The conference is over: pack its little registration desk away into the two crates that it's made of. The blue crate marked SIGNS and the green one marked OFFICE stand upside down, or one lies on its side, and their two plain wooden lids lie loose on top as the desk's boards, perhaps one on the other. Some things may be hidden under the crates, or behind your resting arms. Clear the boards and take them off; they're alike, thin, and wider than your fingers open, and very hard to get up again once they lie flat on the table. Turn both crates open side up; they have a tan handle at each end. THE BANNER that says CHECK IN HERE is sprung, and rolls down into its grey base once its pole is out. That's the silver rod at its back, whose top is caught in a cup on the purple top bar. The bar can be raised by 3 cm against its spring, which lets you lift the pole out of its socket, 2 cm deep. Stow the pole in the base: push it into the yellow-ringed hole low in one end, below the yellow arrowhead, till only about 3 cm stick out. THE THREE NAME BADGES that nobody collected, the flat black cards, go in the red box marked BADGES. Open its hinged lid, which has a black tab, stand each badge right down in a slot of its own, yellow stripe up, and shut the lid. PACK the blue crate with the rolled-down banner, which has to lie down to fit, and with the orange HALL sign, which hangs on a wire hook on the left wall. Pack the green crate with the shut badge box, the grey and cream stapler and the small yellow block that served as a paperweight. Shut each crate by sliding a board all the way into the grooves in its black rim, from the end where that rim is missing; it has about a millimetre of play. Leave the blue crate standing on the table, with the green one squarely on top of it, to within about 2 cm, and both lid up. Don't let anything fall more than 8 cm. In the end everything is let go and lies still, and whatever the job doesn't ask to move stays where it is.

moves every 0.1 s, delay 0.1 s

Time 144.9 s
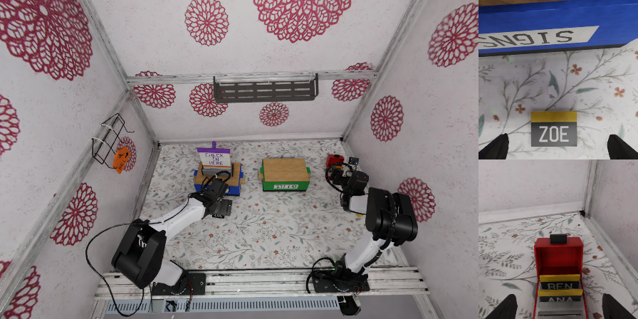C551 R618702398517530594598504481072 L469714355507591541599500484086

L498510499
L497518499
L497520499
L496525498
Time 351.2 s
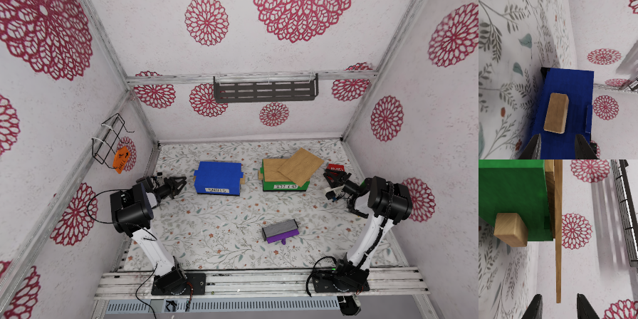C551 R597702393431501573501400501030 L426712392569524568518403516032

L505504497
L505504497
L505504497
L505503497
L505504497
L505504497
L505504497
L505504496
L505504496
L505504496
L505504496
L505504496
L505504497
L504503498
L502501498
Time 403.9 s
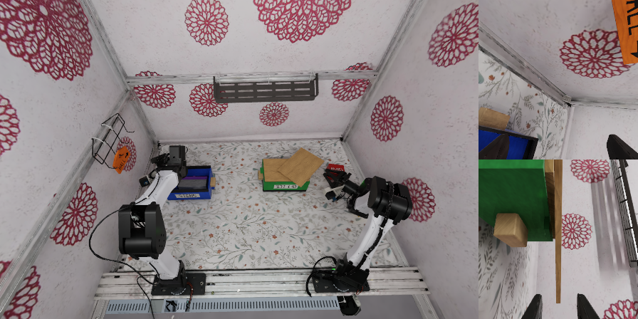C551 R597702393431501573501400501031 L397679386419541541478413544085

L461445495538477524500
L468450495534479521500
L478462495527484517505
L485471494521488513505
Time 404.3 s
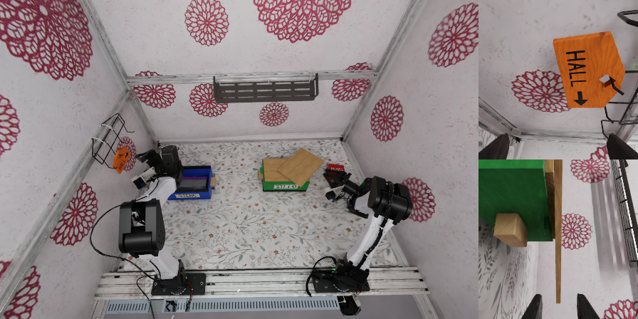C551 R597702393431501573501400501031 L385668386405510531494401514089

L492476493516492508500
L496480493513495505500
L499485494509497503500
L500491495507498502500
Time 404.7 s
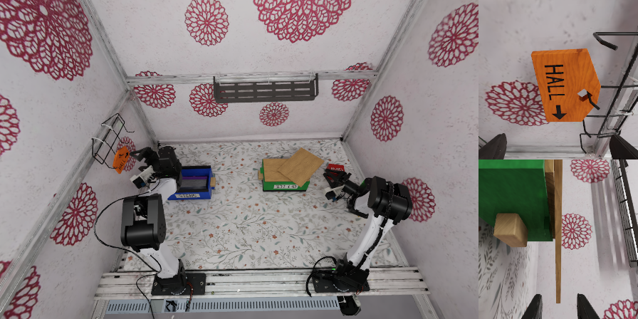C551 R597702393431501573501400501031 L383664385404503527499400506090

L500494496506499501500
L500495497505499501500
L501496497505500501500
L501496497505500501500
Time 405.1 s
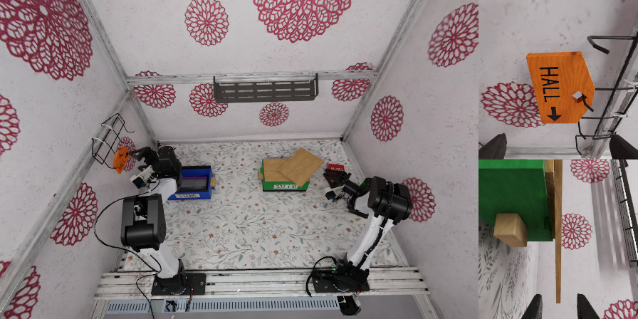C551 R597702393431501573501400501031 L383663385404502526499400505090

L501496497505500501500
L501497497504500501500
L501497497504500501500
L500497497504500501500
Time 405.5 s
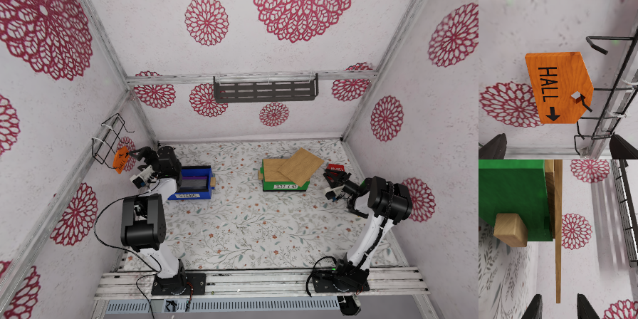C551 R597702393431501573501400501031 L383663385404502526499400504090

L501497497504500501500
L501497497504500501500
L501498497504500501500
L500498497504500501500
L500498497504500500500
L501498497504500500500
L501498497504500500500
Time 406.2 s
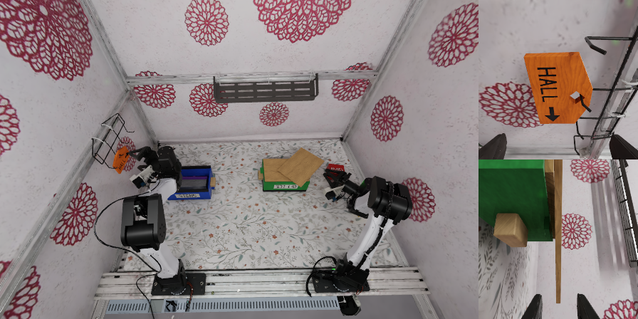C551 R597702393431501573501400501031 L383663385404502526499400505090

L501497497504500501500
L501497497504500501500
L501497497504500501500
L501497497504500500500
L501498497504500500500
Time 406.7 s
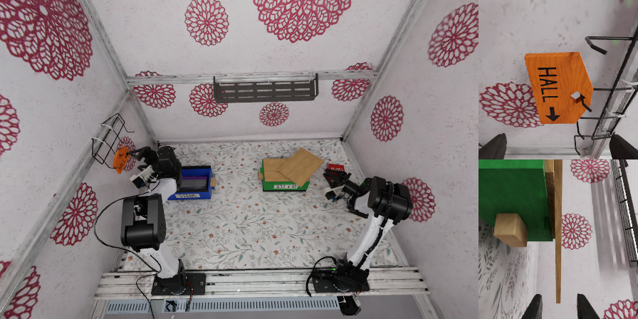C551 R597702393431501573501400501031 L383663385404502526499400505090

L501498497504500500500
L501497497505500501500
L501497497505500501500
L501496497505500501500
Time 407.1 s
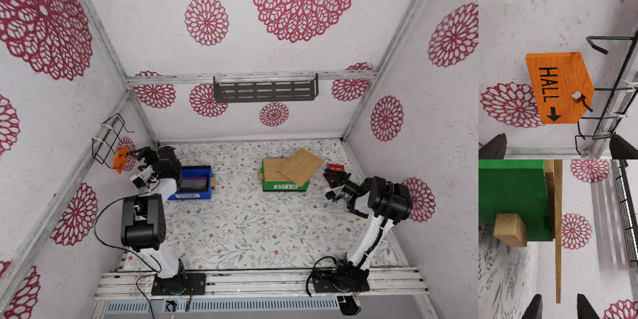C551 R597702393431501573501400501031 L383663385404502526499400505090

L501497497504500501500
L501498497504500500500
L501497497504500500500
L501497497504500500500
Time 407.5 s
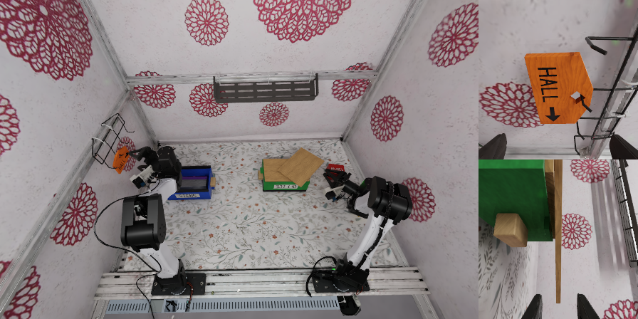C551 R597702393431501573501400501031 L383663385404502526499400505090

L501497497504500501500
L501496497504500501500
L501496497505500501500
L501497497505500501500
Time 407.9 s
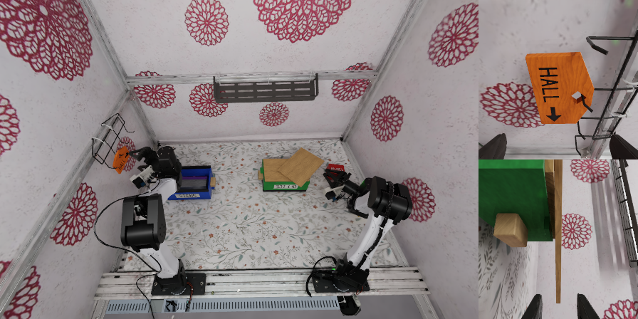C551 R597702393431501573501400501031 L383663385404502526499400505090

L501497497504500501500
L501497497504500500500
L490497499504500500500
L479496501505500501500
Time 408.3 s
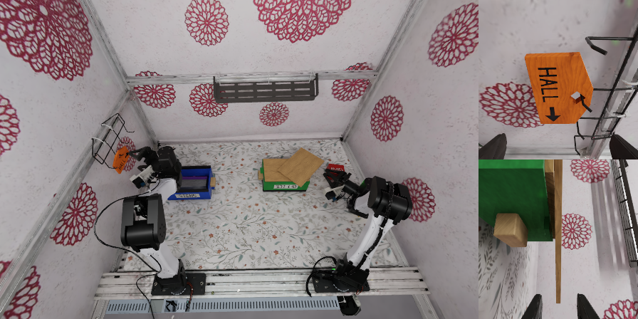C551 R597702393431501573501400501031 L383663385403502526499400505090

L481495501505500501500
L482493505506501501500
L486489508507503501500
L486486508508503501500
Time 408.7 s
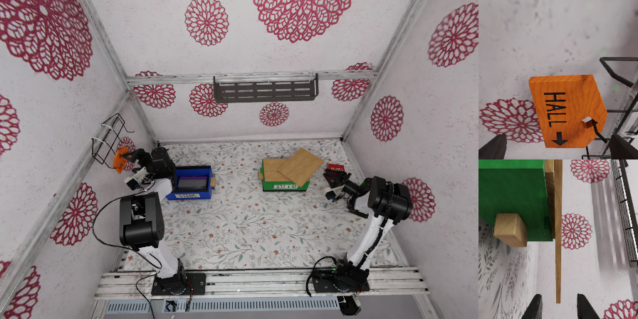C551 R597702393431501573501400501031 L375664384403502523499400505090

L486488507507503501500
L489491507506503501500
L491492508506503501500
L495493507506503501500
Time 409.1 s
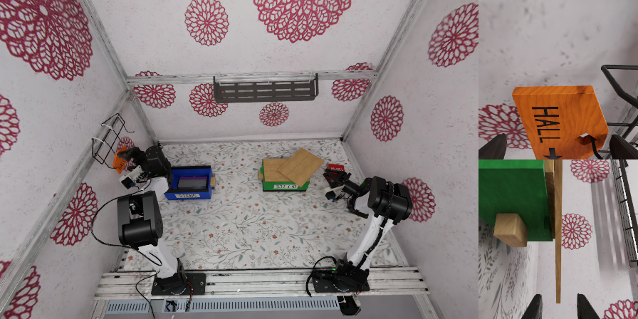C551 R597702393431501573501400501031 L371664385403503523499400505090

L495492507506503501500
L495491506506502502500
L493490506506502502500
L493490506506502502500
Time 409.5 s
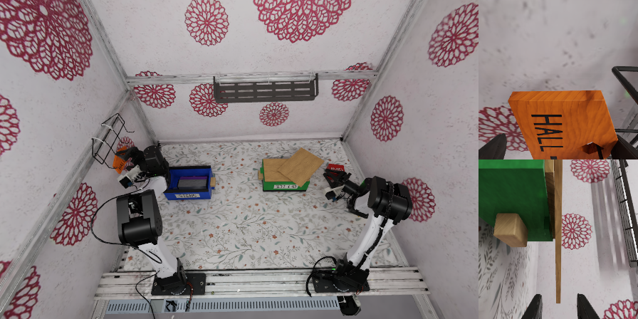C551 R597702393431501573501400501031 L369664386403503524498400505090

L495490505506502502500
L498490504506502502500
L500490504506502502500
L501490503506502502500
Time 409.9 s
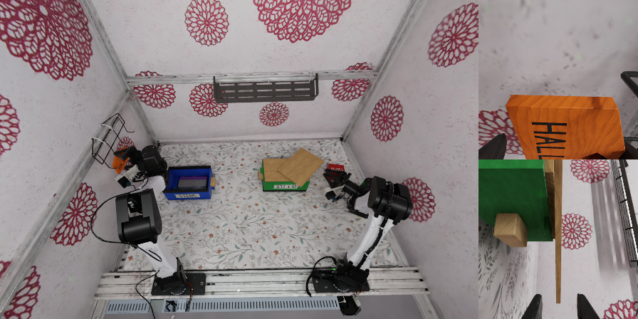C551 R597702393431501573501400501031 L367664386403503524498400505090

L501490503506502502500
L501490503506502502500
L501490503506502502500
L501490503506501502500
L501490503506501502500
L501491502505501502500
L501490502505501501500
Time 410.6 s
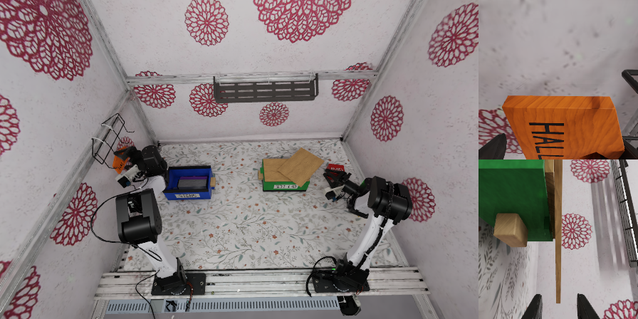C551 R597702393431501573501400501031 L367664387403502524499400504090

L501490502505501501500
L501490502505501501500
L501491502505501501500
L501492502504501501500
L501492501504501501500
L501492502505501501500
L501491502505501501500
L501491501505501501500
L501492502505501501500
L501492501505501501500
L501492502504501501500
L501492502504501501500
L501491501505501501500
L501492501505501501500
L501492501505501501500
L501492502505501501500
L501492501505501501500
L501492501505501501500
L501492501505501501500
L501492501505501501500
L501492501505501501500
L501492501504501501500
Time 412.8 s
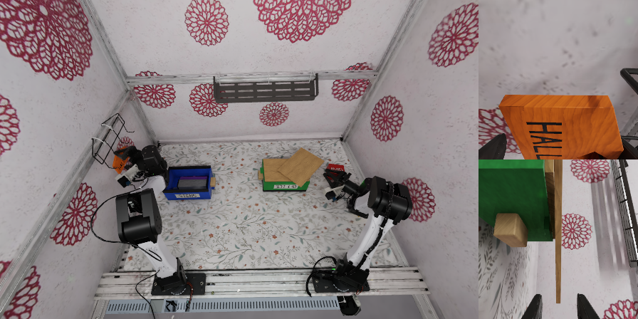C551 R597702393431501573501400501031 L367664387403502525499400503090

L501492501504501501500
L500494500503500501500
L500494500
L501495500
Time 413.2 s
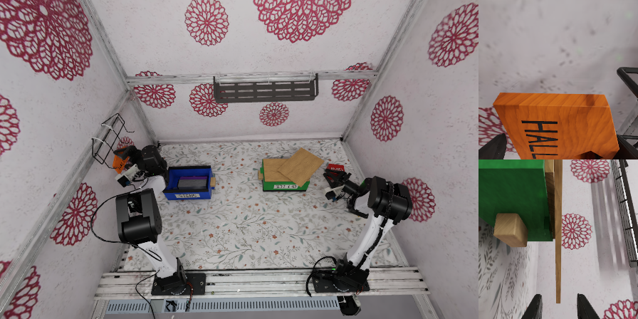C551 R597702393431501573501400501031 L367663387403501525499400501090

L500496500
L500496500
L500496500
L500496500
L500496500
L500497500
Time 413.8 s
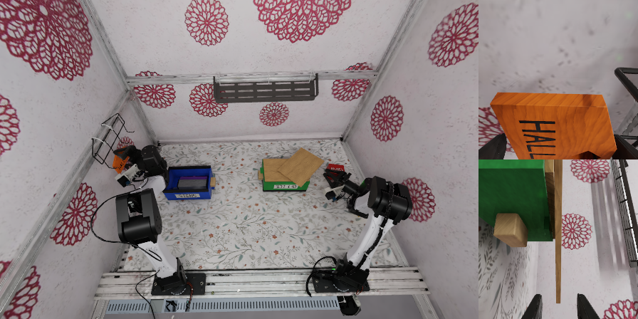C551 R597702393431501573501400501031 L367662387403501525499400500090

L500498500
L501499500
hold
hold
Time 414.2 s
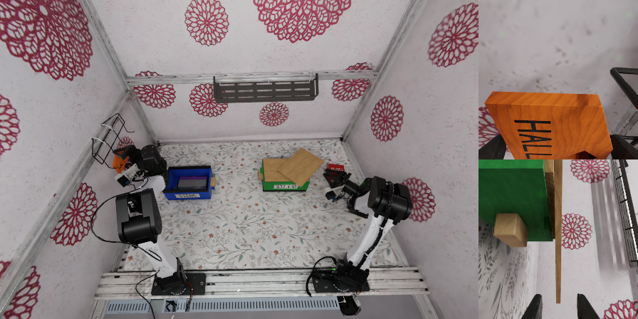C551 R597702393431501573501400501031 L367662387403500525500400499090

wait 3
L500500500500500500494
L500500500500500500494
L500499500500500500488
L501499500500501500488
L500500500500501500488
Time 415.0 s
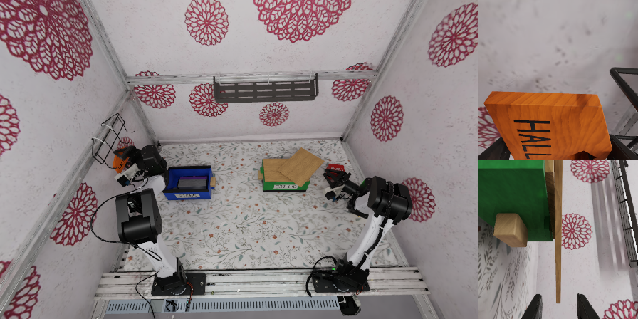C551 R597702393431501573501400501031 L367662387403500525500400499075

L501500500500500500488
L500500499500500500488
L500501499499500500488
L500501500499500500494
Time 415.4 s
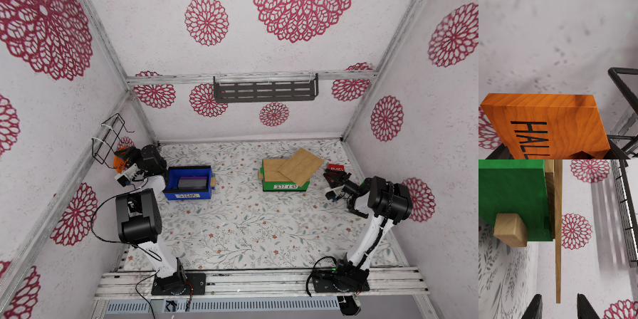C551 R597702393431501573501400501031 L367661387403500525500400499069

L500501500499500500494
L503499500499500500494
L505496500499500500504
L508495500
L509494499
L513493499
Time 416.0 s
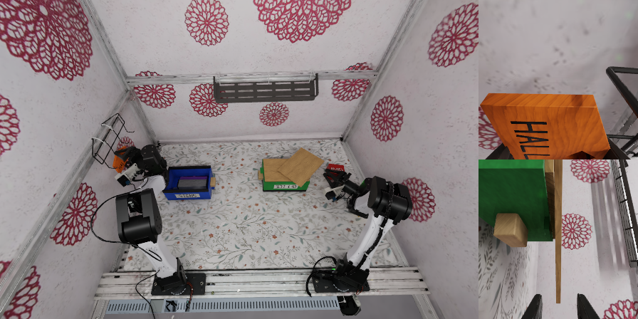C551 R597702393431501573501400501031 L368661388403500525500400499069

L514492498
L517491498
L520490499
L524489499
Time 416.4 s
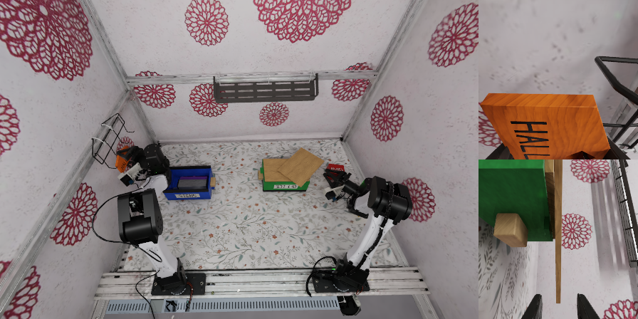C551 R597702393431501573501400501031 L372660388403500524500400499069

L527490498
L531499499493507494500
L532507498487512488500
L532515495482517482500
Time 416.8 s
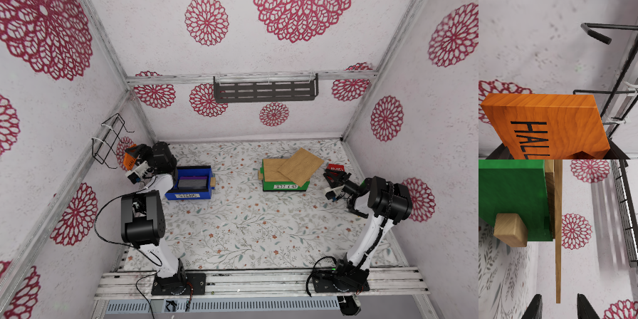C551 R597702393431501573501400501031 L381661389405505529497400505069

L533521496479520479500
L536532497475522476500
L538541497471524475500
L540544495470524474500
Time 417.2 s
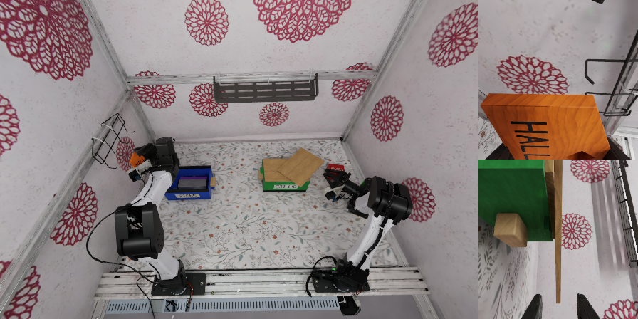C551 R597702393431501573501400501031 L390664391416529546480405525069

L541542492470524474500
L542538491471524474500
L543537491472525474500
L544540490471525474500
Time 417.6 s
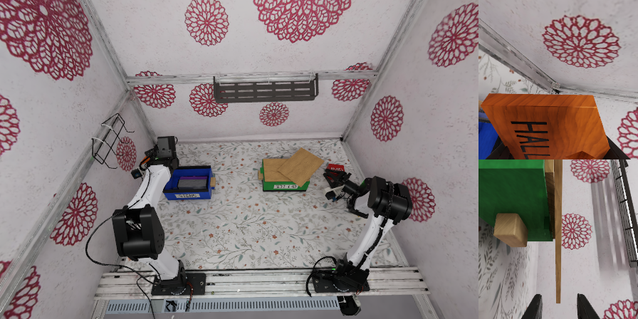C551 R597702393431501573501400501031 L401672392439559553469421553069

L543545490469525475500
L544546489468526475500
L543544487468526475500
L542541485468526475500
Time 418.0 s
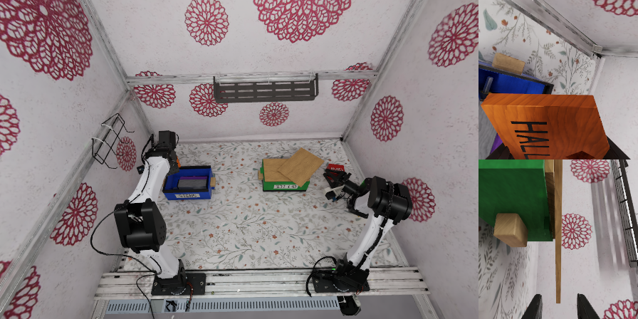C551 R597702393431501573501400501031 L414682393469583546470445578069

L542538483469526475500
L542537481468526475500
L542536479468526475500
L537531477471523477500
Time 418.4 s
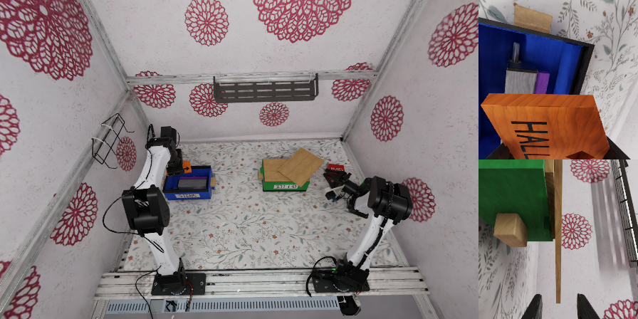C551 R597702393431501573501400501031 L425691395499596528483472595069

L533527475474519480500
L525519473478514484500
L519512475482511488500
L512507478486507492500
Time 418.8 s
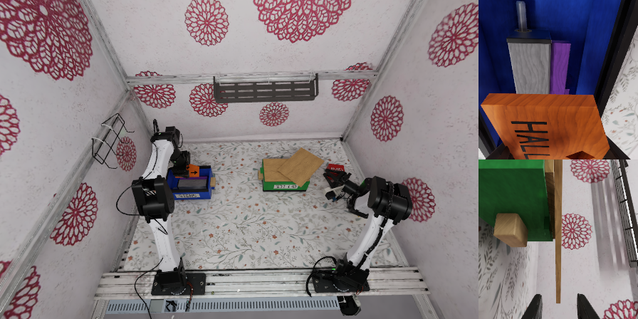C551 R597702393431501573501400501031 L433698394517598510497490599069

L507504480489503495500
L505504481491501497500
L503504483492500498500
L502504484492500498500
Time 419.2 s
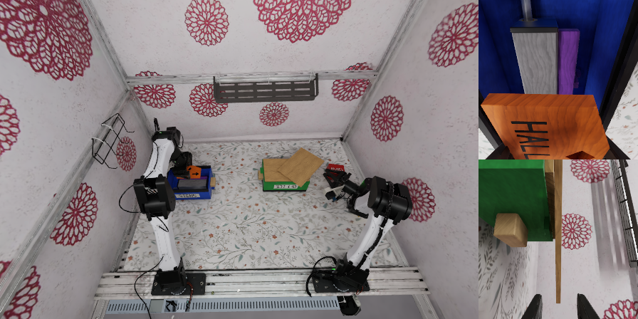C551 R597702393431501573501400501031 L434698392520598507500493600069

L502504484492500498500
L502504485492499499500
L501504485492499499500
L501504486493499499500
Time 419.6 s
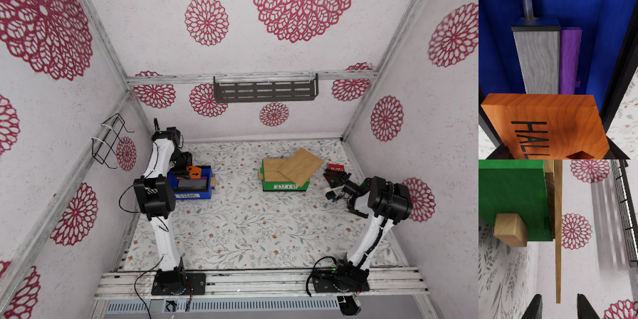C551 R597702393431501573501400501031 L434698392520598506500493600069

L501504486493499499500
L501504486493499499500
L501504487493499499500
L501504487493499499500
L501504487493499499500
L501504487493499499500
L501504486493499499500
L501504488494499499500
L501504491495499499500
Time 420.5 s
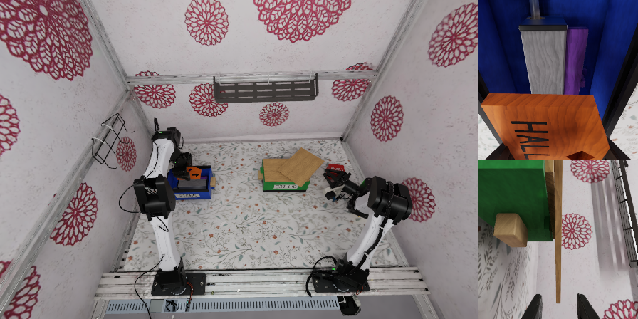C551 R597702393431501573501400501031 L434698390521598504500496600069

L501504493496499499500
L500504493496499499500
L500504494496499499500
L500504494496499499500
L500504494496499499500
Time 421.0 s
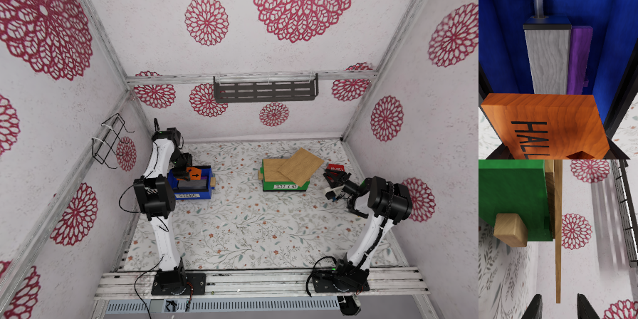C551 R597702393431501573501400501031 L434698390521598503500497600069

L500503495497499500500
L500502495
L500502495
L497512495497499503500
L494522495497500506500
L494522495497500506500
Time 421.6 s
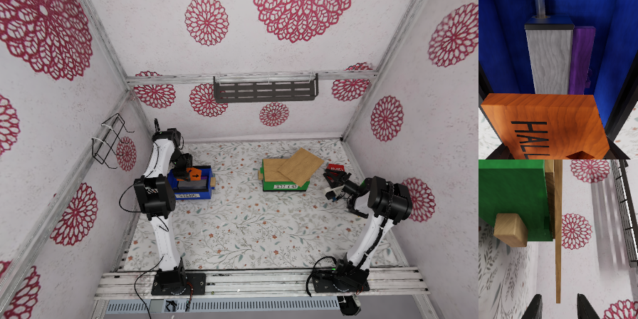C551 R597702393431501573501400501031 L434700389520598501500499600069

L495521497498499505500
L496517500500499504500
L497519499
L497517498
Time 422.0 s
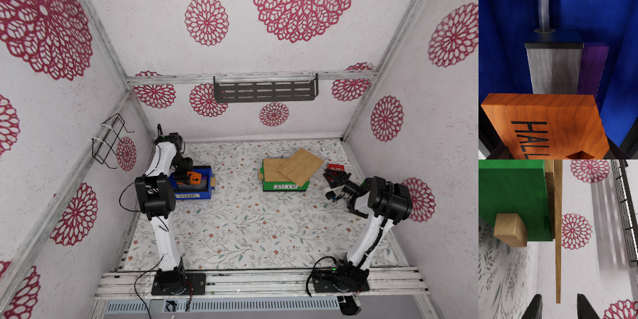C551 R597702393431501573501400501031 L433707389518598499500500600069

L498513499
L498511499
L498510499
L499511497
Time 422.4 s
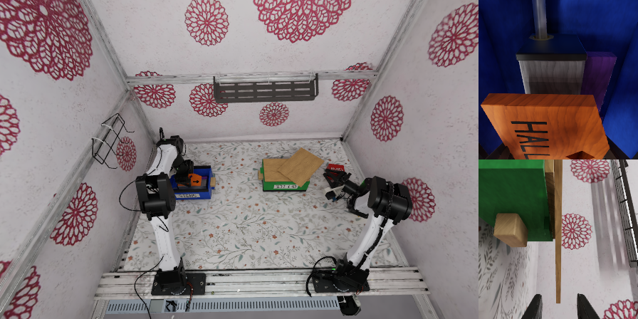C551 R597702393431501573501400501031 L433710389517599500500500600069

L499511497
L499510496
L499506496
L499505496
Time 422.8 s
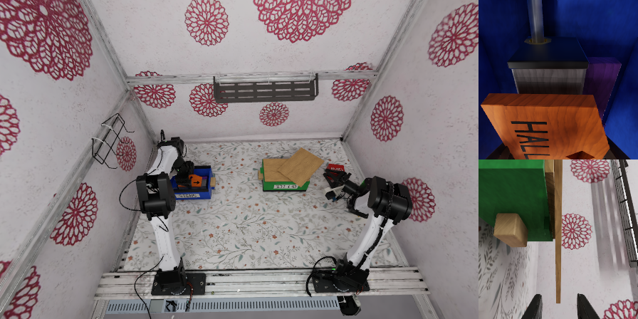C551 R597702393431501573501400501031 L433712390517599501500499600069

L499504495
L499504495
L499504494
L499503494
L499503494
L499503494
L499504494
L499504494
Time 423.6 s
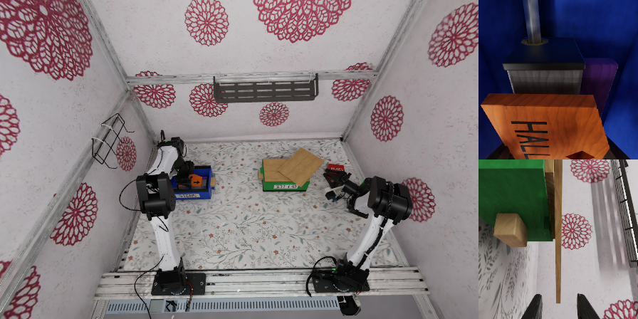C551 R597702393431501573501400501031 L433713390517599501500499600069

L499502495
L499501496
L499501496
L500501496
L499501496
L500501496
L499501496
L500501496
L500501496
L500501496
L500501496
L500501496
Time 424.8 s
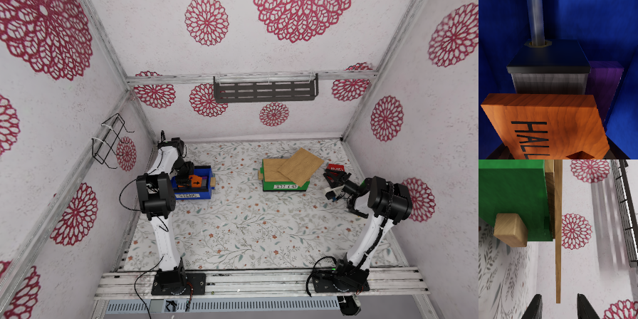C551 R597702393431501573501400501031 L432713389516599500500500600069

L500500497
L500499498
hold
R499500501499500499500 L500499499500500501514
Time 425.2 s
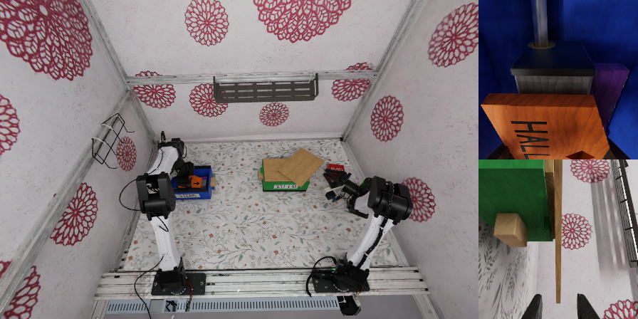C551 R597702393431501573501400501031 L432714389516599500499500600071

R498499503498499498500 L501499499501501501512
R497498506496499496509 L501489499501501500508
R495494509495498493509 L501477501
R495491510496499492508 L501468501
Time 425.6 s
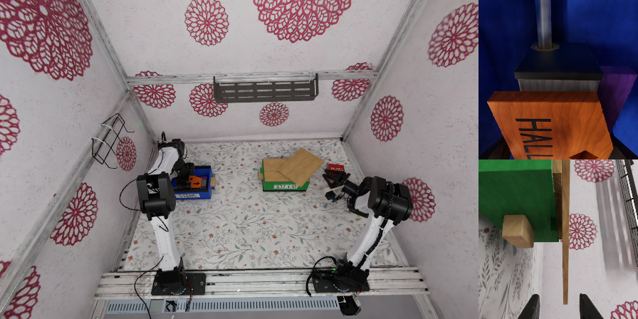C551 R596703393431505572499400506039 L432714388516599499499501600081

R496495509496499493500 L501464501
R498501506495500495500 L501469498
R499504504496500497500 L501478496
R499500502498500498500 L501481496
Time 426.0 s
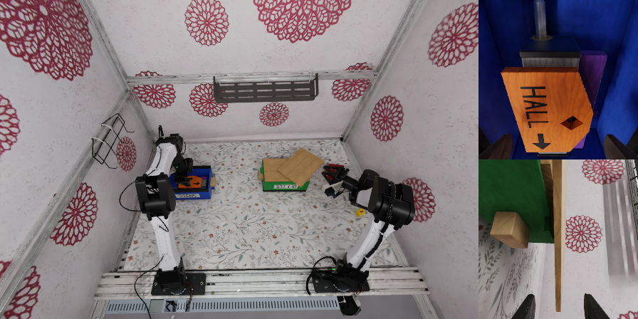C551 R595702395430512571494401510042 L432706389516599501499500600081

R499496502 L501482497
R499493503 L501482498
R499491504502500497500 L501482498
R499490504502500497500 L501484498
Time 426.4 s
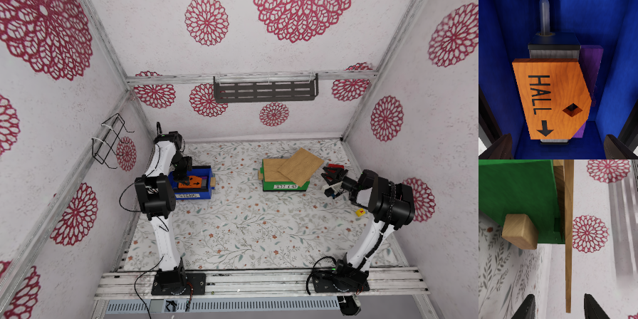C551 R595704395431513571494401513042 L432703389516599500499500600081

R499490504502500497500 L501484498
R500489504502500497500 L501486499
R500490504503499497500 L501490499
R500490504503499497500 L501495498
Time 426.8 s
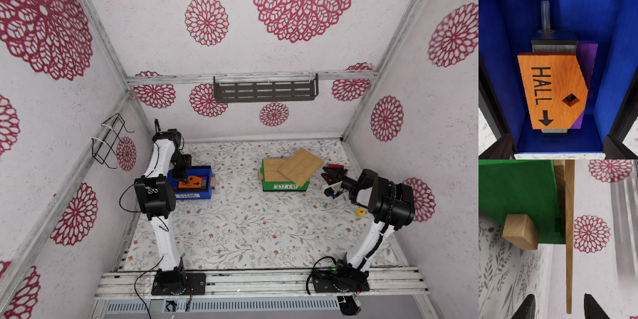C551 R595704396431515571493401514042 L432699389515599501499499600081

R499490503503499498500 L501497499
R499491502503500498500 L501497499
R499490502503500498500 L501497499
R499491502503500498500 L501497500
